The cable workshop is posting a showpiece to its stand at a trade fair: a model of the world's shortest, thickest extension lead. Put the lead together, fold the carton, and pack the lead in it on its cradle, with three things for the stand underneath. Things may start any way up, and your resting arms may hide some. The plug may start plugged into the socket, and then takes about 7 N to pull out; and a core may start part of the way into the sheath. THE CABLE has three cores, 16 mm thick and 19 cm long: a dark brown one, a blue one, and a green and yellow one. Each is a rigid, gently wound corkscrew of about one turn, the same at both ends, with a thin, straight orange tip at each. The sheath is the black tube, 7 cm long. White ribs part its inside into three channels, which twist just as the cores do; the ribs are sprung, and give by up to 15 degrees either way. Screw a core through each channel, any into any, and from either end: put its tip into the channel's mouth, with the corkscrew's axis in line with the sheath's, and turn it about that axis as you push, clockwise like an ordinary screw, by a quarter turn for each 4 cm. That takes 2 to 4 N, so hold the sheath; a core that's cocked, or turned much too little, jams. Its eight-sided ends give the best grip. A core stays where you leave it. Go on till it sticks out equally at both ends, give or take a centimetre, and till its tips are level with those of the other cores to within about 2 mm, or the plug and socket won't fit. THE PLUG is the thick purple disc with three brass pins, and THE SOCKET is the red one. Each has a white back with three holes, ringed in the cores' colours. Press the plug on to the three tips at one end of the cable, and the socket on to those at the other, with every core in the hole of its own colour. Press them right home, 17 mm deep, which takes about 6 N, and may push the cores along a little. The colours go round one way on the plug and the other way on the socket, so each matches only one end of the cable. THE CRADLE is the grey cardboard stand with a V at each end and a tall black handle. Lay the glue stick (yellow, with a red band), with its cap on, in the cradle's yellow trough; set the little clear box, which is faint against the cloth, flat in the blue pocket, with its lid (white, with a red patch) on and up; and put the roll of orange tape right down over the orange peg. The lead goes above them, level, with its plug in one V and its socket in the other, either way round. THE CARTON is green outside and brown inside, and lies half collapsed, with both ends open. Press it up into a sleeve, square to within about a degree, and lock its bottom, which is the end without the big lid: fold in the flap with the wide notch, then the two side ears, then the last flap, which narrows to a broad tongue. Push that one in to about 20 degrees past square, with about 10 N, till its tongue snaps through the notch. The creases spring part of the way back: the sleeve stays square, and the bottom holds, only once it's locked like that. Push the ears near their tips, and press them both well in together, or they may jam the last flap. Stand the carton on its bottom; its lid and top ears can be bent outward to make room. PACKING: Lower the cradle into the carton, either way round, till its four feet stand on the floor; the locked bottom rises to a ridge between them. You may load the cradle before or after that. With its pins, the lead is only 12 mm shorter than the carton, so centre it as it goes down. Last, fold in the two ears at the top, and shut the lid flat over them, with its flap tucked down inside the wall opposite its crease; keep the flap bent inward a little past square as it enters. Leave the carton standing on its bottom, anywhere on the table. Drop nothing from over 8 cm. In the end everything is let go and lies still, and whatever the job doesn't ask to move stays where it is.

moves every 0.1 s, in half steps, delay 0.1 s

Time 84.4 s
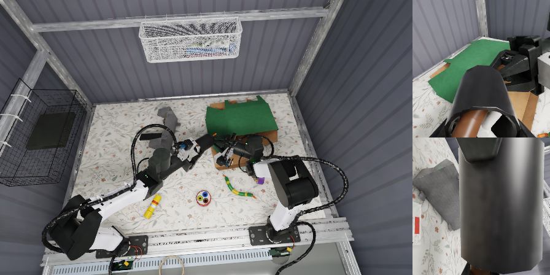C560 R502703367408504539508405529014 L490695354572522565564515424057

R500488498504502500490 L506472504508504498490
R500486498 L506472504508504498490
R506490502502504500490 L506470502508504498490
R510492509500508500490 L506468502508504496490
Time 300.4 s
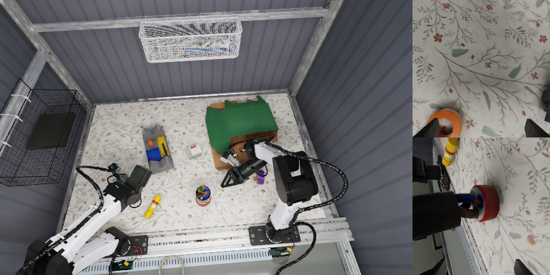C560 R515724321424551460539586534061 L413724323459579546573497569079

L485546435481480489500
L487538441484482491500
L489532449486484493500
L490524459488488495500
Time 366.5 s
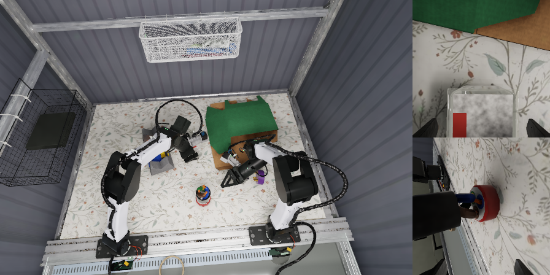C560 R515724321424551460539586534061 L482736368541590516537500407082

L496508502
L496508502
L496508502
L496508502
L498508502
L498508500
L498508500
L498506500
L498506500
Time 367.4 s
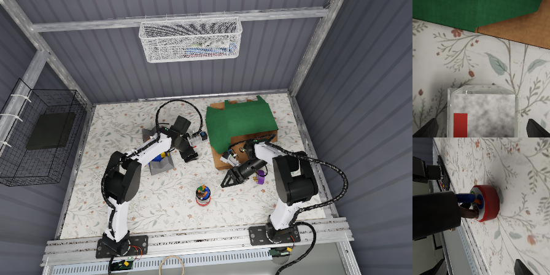C560 R515724321424551460539586534061 L482737368540590516537500407082

L500506500
L500506500
L500504500
L498504500
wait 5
L500504500498500500495
L500502500500500500495
L500502498500500500494
L500498500500500500494
L500498500500500500494
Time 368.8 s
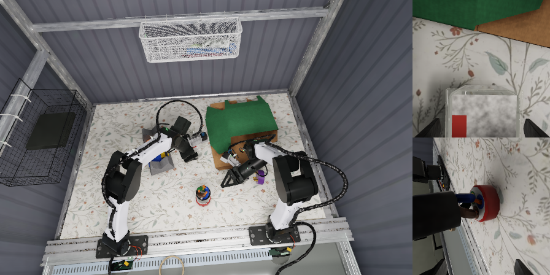C560 R515724321424551460539586534061 L481738368540590516537500407074

L500496500500500500494
L502496500500500500494
L500496500500500500494
L500496500500500500494
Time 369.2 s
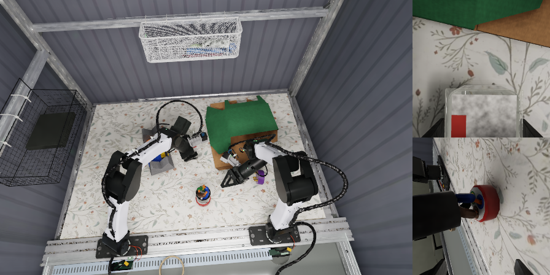C560 R515724321424551460539586534061 L481738368540590516537500407066

L500496500500500500494
L500496500500500500494
L500496500500500500494
L500496500500500500494
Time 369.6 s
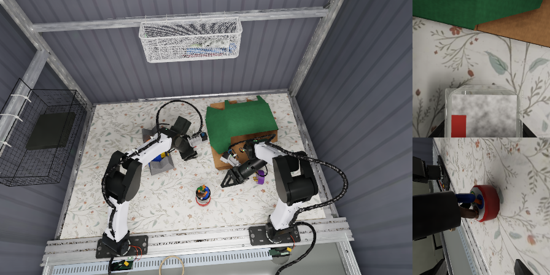C560 R515724321424551460539586534061 L481738368540590516537500407057

L500496500500500500494
L500496500500500500494
L500498500500500500494
L500496500500500500495
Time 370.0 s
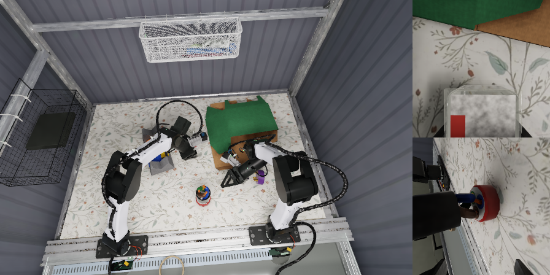C560 R515724321424551460539586534061 L481738368540590516537500407053

L500496500500500500495
L500498500500500500507
hold
hold
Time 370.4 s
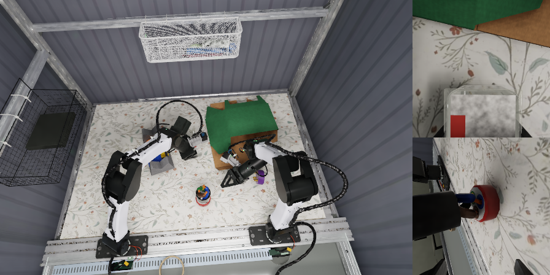C560 R515724321424551460539586534061 L481738368540590516537500407053

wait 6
L502468504502500498500
L504438506
L502408506
L502386506506498496500
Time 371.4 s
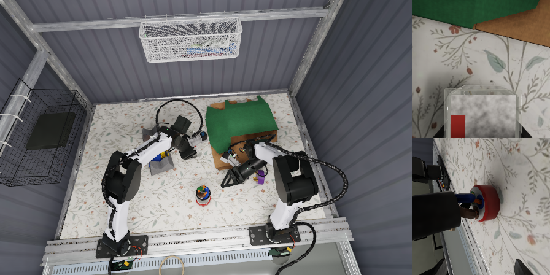C560 R515724321424551460539586534061 L482734369539591514537499407053

L490372499506486498500
L478358491506474498500
L470340490506460498500
L466332492508452496500
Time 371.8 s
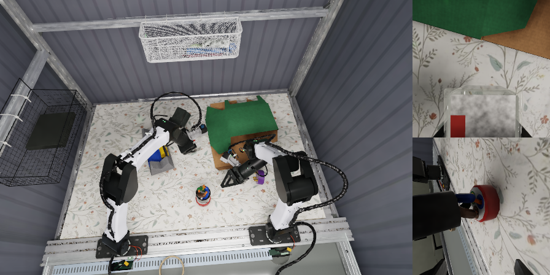C560 R515724321424551460539586534061 L480719369537591518545499411053

L460340492508446496500
L453356488504444496500
L441382487502440498500
L433400486502440498500
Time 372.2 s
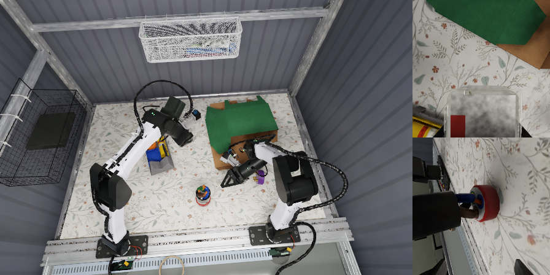C560 R515724321424551460539586534061 L475699369531591529566501425053

L421432486502440498500
L410452489502440498500
L404462495506438496500
L406470499508438496500
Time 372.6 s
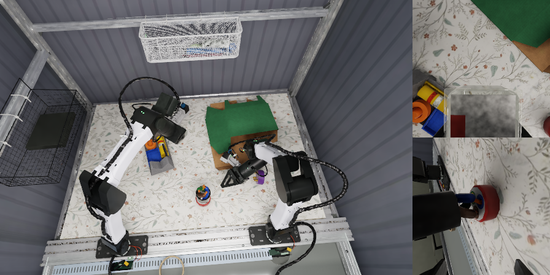C560 R515724321424551460539586534061 L464693367522592534585500447053

L410472499510440497500
L412468503512440497500
L410468501512442497500
L406470497510440499500
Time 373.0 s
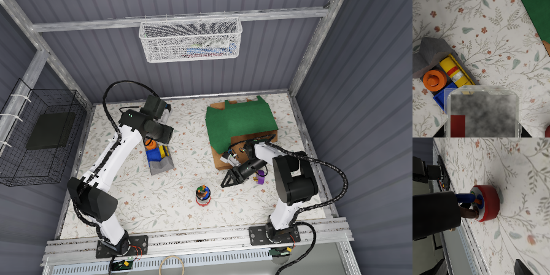C560 R515724321424551460539586534061 L451693365511592537596500473053

L408476497510442499500
L410480495510442501500
L420506496510442501500
L432528498512444501500
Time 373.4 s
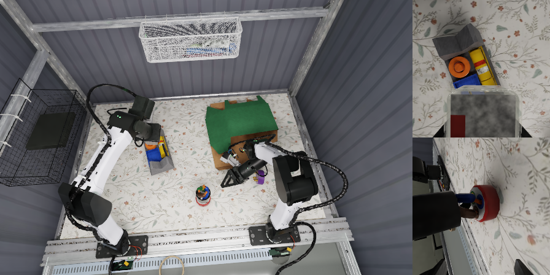C560 R515724321424551460539586534061 L438693365499592539600501500053

L450544501514452499500
L465540510516462499500
L477520517520470499500
L481506521520476499500
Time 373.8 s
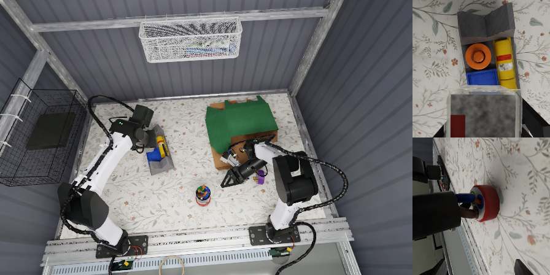C560 R515724321424551460539586534061 L433705362491593535598503519053

L483500519520480499500
L483500515518482499500
L483500511516486501500
L485492509514488501500
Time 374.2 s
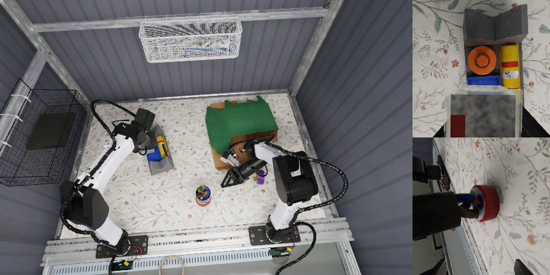C560 R515724321424551460539586534061 L432709363489592537597501526053

L487490509514490501500
L487490509514490501500
L486496507512490503500
L486492505512492503500
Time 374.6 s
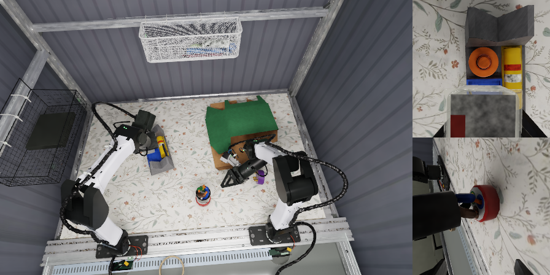C560 R515724321424551460539586534061 L432711364488592538596501529053

L488486507512494503500
L492486506510498501500
L496484504506500500500
L496484502506500500500
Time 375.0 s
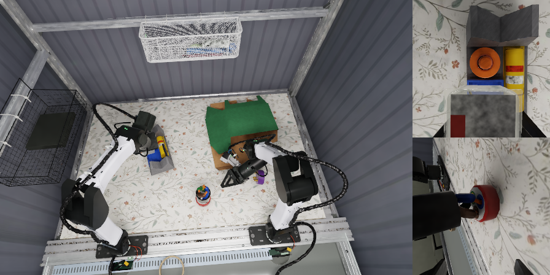C560 R515724321424551460539586534061 L432712364487592538595501530053

L496484502506500500500
L496484502506500500500
L496484502506500500500
L496484502506500500500
L496486502506498500500
L496486502506498500500
L496488502
L496492502
L496494502
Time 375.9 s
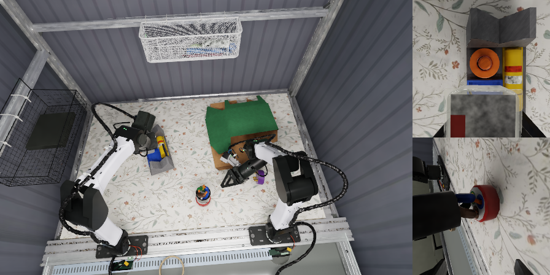C560 R515724321424551460539586534061 L432711364488591539595500530053

L496494502
L496496502
L496496502
L496496502
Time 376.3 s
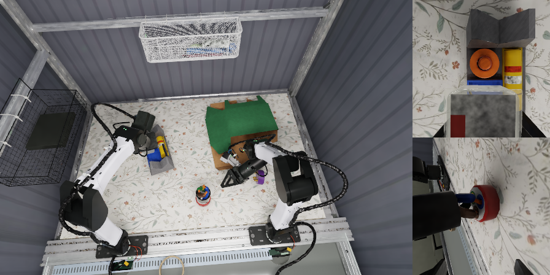C560 R515724321424551460539586534061 L431710364488591540595500530053

L496498502
hold
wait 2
L500514500502498502500
L502526498504498502500
